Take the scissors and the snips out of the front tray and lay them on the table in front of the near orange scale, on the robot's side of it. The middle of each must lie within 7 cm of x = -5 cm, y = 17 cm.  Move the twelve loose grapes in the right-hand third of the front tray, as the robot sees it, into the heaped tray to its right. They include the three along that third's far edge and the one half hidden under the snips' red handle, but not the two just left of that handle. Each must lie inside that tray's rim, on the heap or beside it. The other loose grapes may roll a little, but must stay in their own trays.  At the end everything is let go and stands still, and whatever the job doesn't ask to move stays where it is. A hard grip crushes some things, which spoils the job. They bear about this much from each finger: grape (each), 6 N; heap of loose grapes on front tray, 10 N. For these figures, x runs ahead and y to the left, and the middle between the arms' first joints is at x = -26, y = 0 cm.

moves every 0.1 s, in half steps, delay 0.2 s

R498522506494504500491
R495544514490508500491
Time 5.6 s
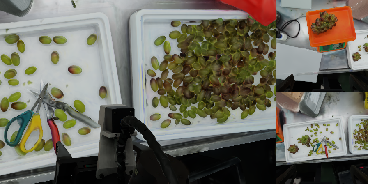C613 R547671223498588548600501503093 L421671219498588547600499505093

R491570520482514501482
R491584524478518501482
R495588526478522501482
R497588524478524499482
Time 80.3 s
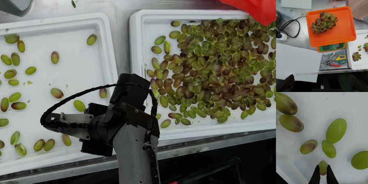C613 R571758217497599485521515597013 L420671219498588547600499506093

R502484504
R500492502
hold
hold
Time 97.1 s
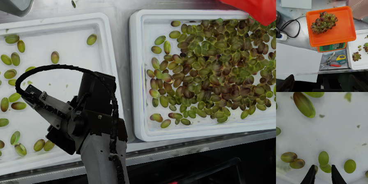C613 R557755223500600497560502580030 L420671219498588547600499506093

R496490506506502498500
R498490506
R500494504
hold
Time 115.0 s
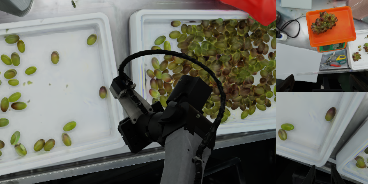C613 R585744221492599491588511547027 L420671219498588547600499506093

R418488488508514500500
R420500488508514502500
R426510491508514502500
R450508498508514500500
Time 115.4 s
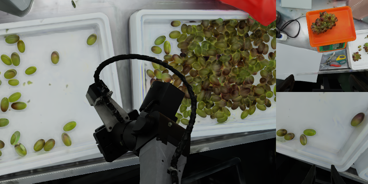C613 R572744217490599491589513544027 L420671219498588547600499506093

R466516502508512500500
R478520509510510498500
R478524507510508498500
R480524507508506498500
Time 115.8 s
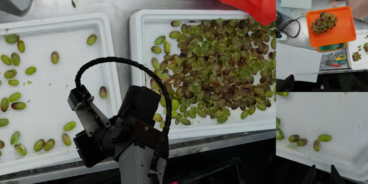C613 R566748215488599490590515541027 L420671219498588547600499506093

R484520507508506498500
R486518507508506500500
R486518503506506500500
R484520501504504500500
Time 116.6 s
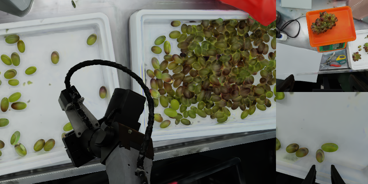C613 R562754215489599493591513540027 L420671219498588547600499506093

R492506502
R492506500
R490506500
R490504498
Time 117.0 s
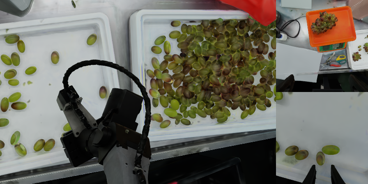C613 R562754215490599493591512540027 L420671219498588547600499506093

R492504498
R494502500
hold
hold
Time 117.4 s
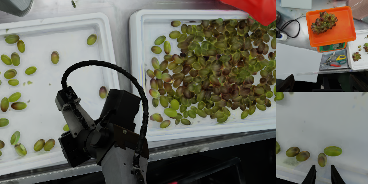C613 R561755215489599494591513539027 L420671219498588547600499506093

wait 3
R500504498
R498510498
R498518500
R498522500
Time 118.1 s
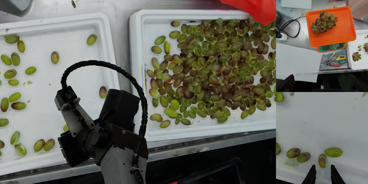C613 R561756214489599494591513538027 L420671219498588547600499506093

R498524502
R498524500
R500516502500502502495
R500512500500502502495
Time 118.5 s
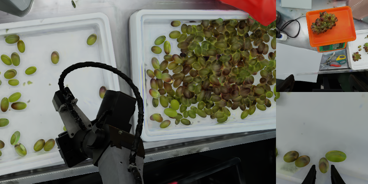C613 R560759215489599494591513539027 L420671219498588547600499506093

R502508498498502500495
R502504498498500500495
R502504498498500500495
R502504498498500500495
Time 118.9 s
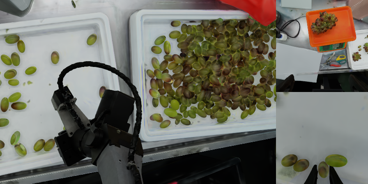C613 R560759215488599495591513538021 L420671219498588547600499506093

R502504498498500500495
hold
hold
hold
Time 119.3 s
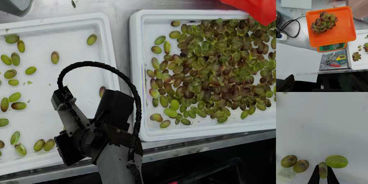C613 R560760215488599495591513538015 L420671219498588547600499506093

hold
R506492500
R508484504
R508472504
R508462506
R508468502
R506474502
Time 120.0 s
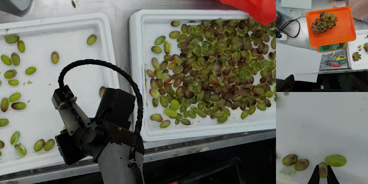C613 R560758215487599493591514538015 L420671219498588547600499506093

R506478504
R508478506506500496500
R508478508506500496500
R508478508506500496500
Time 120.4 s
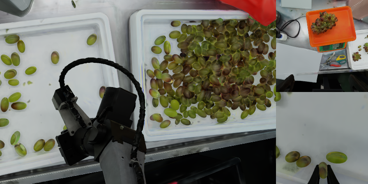C613 R560758214487599491591516538015 L420671219498588547600499506093

R508482506506500496500
R506488504
R504496504
hold
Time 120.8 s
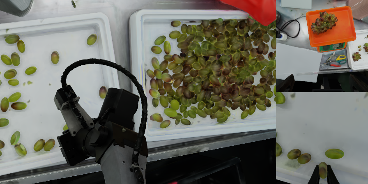C613 R561755215488599494592514538015 L420671219498588547600499506093

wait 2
R514484509
R527468517
R547462530502502496500
R556468535502502494500
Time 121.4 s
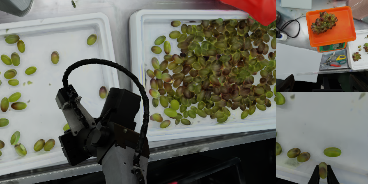C613 R562754216488599495592513538015 L420671219498588547600499506093

R559482531500502494500
R561496527496502496500
R561508527494504496500
R563512529496504496500
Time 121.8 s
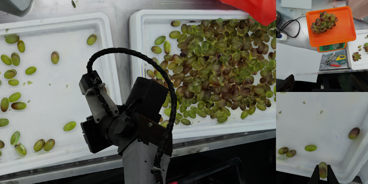C613 R574746225494600501593505536015 L420671219498588547600499506093

R563512533498504496500
R564512535498504496500
R564514537498502496500
R564518537498502496500
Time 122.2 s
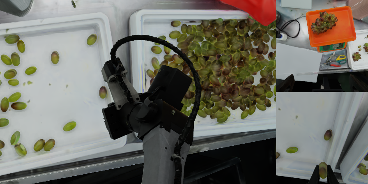C613 R585745232498600503594501533015 L420671219498588547600499506093

R564520535498504496500
R564522535498504496500
R564522537498504496500
R564522537498504496500
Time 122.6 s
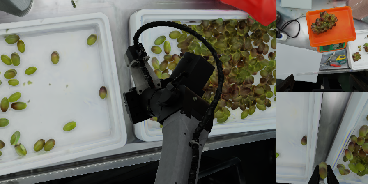C613 R596744240502600506595496531015 L420671219498588547600499506093

R564524537500504496500
R564524537500504496500
R564528537498504496500
R564532539498504496500
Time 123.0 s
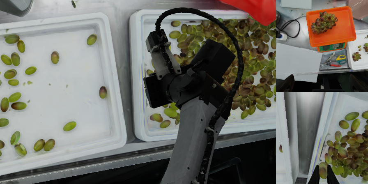C613 R608744247507599509596491528015 L420671219498588547600499506093

R560544537498504498500
R559552533498504500500
R543566520
R530574511494502504500
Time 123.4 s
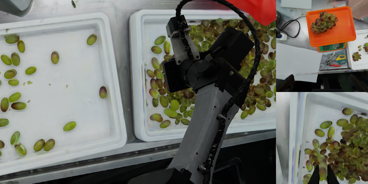C613 R619745256512599512596486526015 L420671219498588547600499506093

R510562500494502504514
R502546500494500504514
R500532500496500502509
R500530500
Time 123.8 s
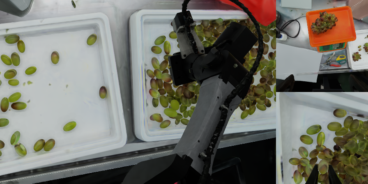C613 R623750257511599511596486525028 L420671219498588547600499506093

R500532500
R498534500
R496506498500500504500
R494474498
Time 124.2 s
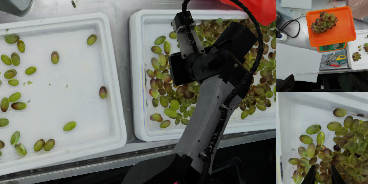C613 R623751257511599510596487525029 L420671219498588547600499506093

R488436497508502502500
R482408495512502505500
R466404496516504505500
R452406498518504505500
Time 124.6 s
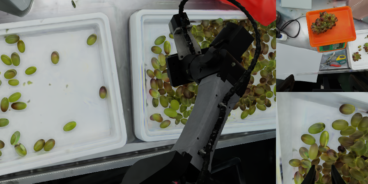C613 R622752255509599508596489525029 L420671219498588547600499506093

R430432499518506505500
R418454504520506505500
R403468512522506505500
R403468522526506505500
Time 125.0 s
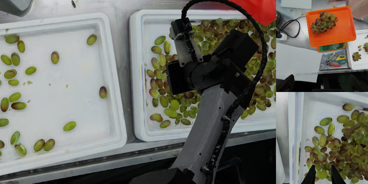C613 R616744252507599510597491523029 L420671219498588547600499506093

R411464526530508503500
R417460526530510503500
R415462524530510503500
R413464524530508503500
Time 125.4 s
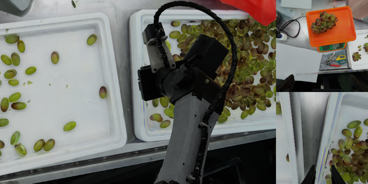C613 R598745250503599514597494522029 L420671219498588547600499506093

R409466520528508505500
R409466522528508507500
R411468520528510507500
R409470518528510507500
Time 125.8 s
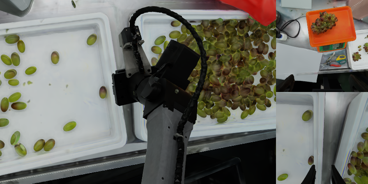C613 R584744249501598520598495520029 L420671219498588547600499506093

R407472518528510507500
R407474520528510509500
R413486526528510509500
R421496530526510509500
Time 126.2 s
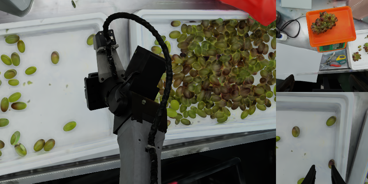C613 R571744248499597525598496518029 L420671219498588547600499506093

R445494529524510507500
R462500534522508507500
R476502537520508505500
R478510535518506505500
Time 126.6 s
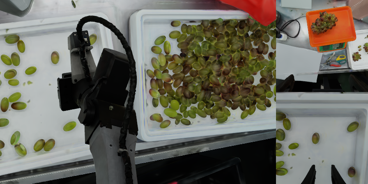C613 R559748249497595531599498516029 L420671219498588547600499506093

R475520527512504507500
R477526517508502506500
R481522515508502506500
R481516515508502506500
